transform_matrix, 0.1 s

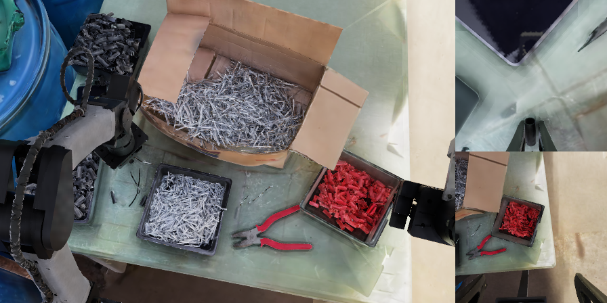R 273 -276 316, 45 0 -89, -1 -100 0, 93. L 345 280 14, 7 13 -99, 88 -48 0, 16. Camera 51 -32 896, 37 9 -92, 24 -97 0
right matrix: 0.893 -0.010 0.449 0.273 -0.009 -1.000 -0.005 -0.276 0.449 0.000 -0.894 0.316; gripper: 0.093
left matrix: 0.475 0.877 0.068 0.345 0.868 -0.480 0.129 0.280 0.146 -0.002 -0.989 0.014; gripper: 0.016

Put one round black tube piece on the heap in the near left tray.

right matrix: 0.893 -0.010 0.449 0.273 -0.009 -1.000 -0.004 -0.276 0.449 -0.001 -0.894 0.316
left matrix: 0.476 0.877 0.068 0.342 0.867 -0.480 0.135 0.279 0.151 -0.005 -0.989 0.010; gripper: 0.010
